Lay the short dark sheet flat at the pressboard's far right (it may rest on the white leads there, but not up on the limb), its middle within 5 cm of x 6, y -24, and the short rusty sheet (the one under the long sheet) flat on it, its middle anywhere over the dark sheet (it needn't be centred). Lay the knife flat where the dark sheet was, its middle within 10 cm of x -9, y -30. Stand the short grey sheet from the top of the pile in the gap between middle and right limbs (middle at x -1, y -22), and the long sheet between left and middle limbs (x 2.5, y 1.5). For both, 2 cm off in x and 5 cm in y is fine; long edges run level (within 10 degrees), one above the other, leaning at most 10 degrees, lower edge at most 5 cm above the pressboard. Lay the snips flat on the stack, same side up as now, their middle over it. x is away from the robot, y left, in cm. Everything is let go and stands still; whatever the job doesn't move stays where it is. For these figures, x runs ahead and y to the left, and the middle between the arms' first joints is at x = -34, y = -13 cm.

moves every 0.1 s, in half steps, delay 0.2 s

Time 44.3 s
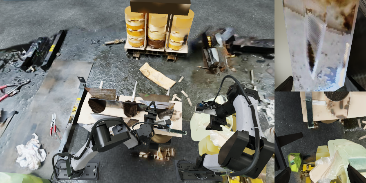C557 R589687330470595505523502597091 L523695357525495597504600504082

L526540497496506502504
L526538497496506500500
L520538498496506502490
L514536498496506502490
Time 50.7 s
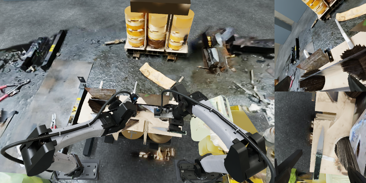C557 R538692330466594502504499600091 L475681357491547588568567471091

R418504503498500502500 L413492493500480478500
R420502505 L417494493500482480500
R418504503500500502500 L417494493500482480500
R416504503502500502500 L415498493498482480500
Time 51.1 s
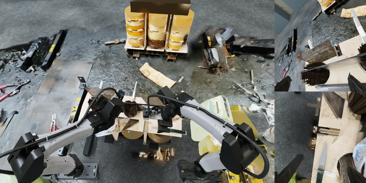C557 R525695329466594499500501600091 L461681358486551585579558478091

R418502503502498502500 L419498493498484482500
R420504503500498502500 L421500491498484482500
R414502505502498502500 L421502491498484480500
R418504503502498502500 L424502490498486482500
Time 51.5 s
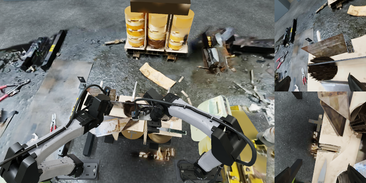C557 R512697329466594498497501600091 L447681359482556581587548486091

R416504501502498504500 L427504492498486482500
R414504501502498504500 L425506492498486482500
R418504503500498504500 L429508492498486484500
R416504501500498502500 L431508491496488482500
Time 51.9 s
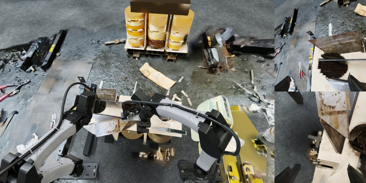C557 R499698329465594497493501600091 L433682361480560577593537495091

R414504501502496502500 L429508492496488482500
R415504499502496502500 L435506493498488484500
R419508497500496502500 L437504499498490484500
R417510497500496502500 L434506501498490484500
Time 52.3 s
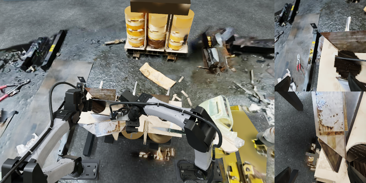C557 R485699330464593496489500599091 L418685361477566572596527506091

R421510494500496500500 L436502505498490486500
R423518494500496500500 L439494511500492486500
R421524496500494500500 L435492513500490486500
R429526498 L437494513501492488500
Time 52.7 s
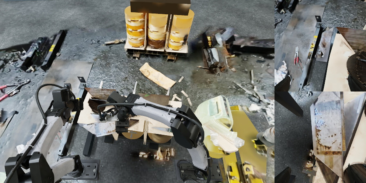C557 R471701330463593495486499599091 L405688360477572566597515517091

R437530499500496500500 L445494510501494490500
R449530497 L457490511501496494500
R458526499500498500500 L463488510502498496500
R465524496 L471486509502500498500
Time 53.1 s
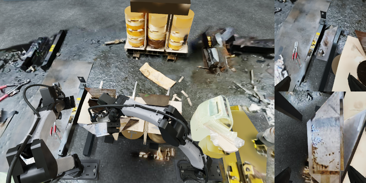C557 R460705331462592494482499598091 L394691362479576562596505526091

R471520495500498500500 L475486507502500500500
R475518493 L479486506
R479514492 L483484506503502506500
R479514492500498500500 L484484504503502506500
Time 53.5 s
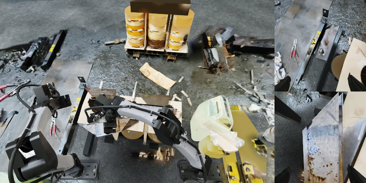C557 R455709332462592494481499598091 L389692363482578560596500529091

R479514492 L484484504503500506500
R481516492 L482484504
R483516492 L482486504503500506500
R487512491 L488484503503502506500
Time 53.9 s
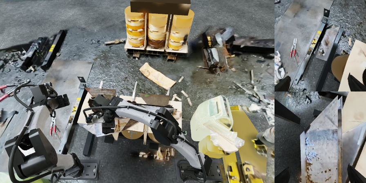C557 R453710332461592494481498598091 L386692363482578560595498531091

R491508491 L494482503503502508500
R493506491 L498482502503504508500
R493506491 L496482502503504510500
R493506491 L496482502503504510500
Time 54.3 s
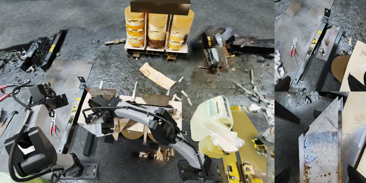C557 R452712333461592494480498598091 L385693363483579559595496532091

R493506491 L496482502503502510500
R495506490 L496482502503502510500
R497504494 L496482500503502508500
L494484501503500508500
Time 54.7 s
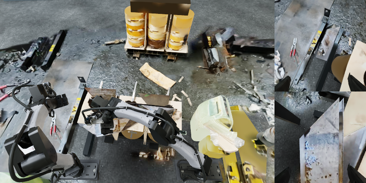C557 R451712332462592494480498598091 L385692363483579559595497531091

L496486500503500506500
L498490500
L500494500
hold
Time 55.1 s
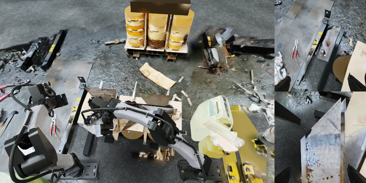C557 R451712331462592494480499598091 L384691363481578560595499531091

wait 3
R500508502498498500500
R498516502498498502500
R498524502
R498528502498498504500
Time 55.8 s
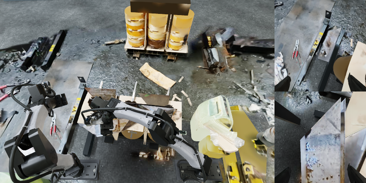C557 R451713331462592494480499598091 L384690363481578560595500531091

R506534499
R511532495494496499500
R509530493494496499500
R507530493494496501500
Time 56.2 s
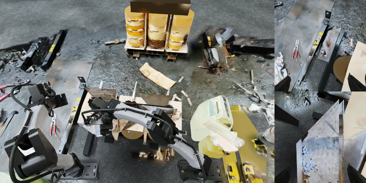C557 R449715332460591495481497598091 L384690363481578560595500531091

R509530493
R511532493494498499500
R510532495
R511528495
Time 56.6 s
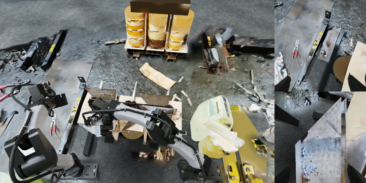C557 R449717332459591494480497598091 L384690363481578560595500531091

R511524495496496496500
R511518495496496498500
R510516495
R510514495
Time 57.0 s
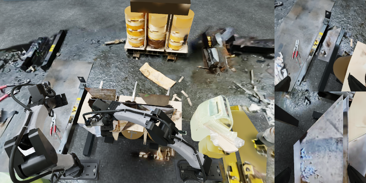C557 R449718332459591494480497598091 L384690363481578560595500531091

R510514495
R508508497
R508508497
R508508497
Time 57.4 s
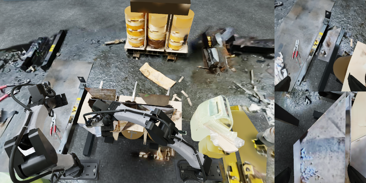C557 R449719331459591494480498598091 L384690363481578560595500531091

R508508497
R506506497
R506506497
R506506497
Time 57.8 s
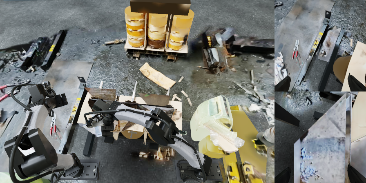C557 R449719332458591493478498598091 L384690363481578560595500531091

R506506497
R506506497
R506506497
R504506498
R504506498
R504504498
R504504500
R502504500
R502504498
R502504500
R502504500
R502504500
R502504500
R502504500
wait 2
R502504500500502498483
R502504500500502498483
R500504498498500498491
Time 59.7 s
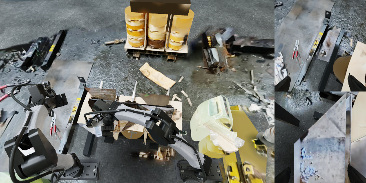C557 R449719332458591493478498598088 L384690363481577560595500531091

R500504498500500498492
R498504498500500500492
R498504498
R498504500
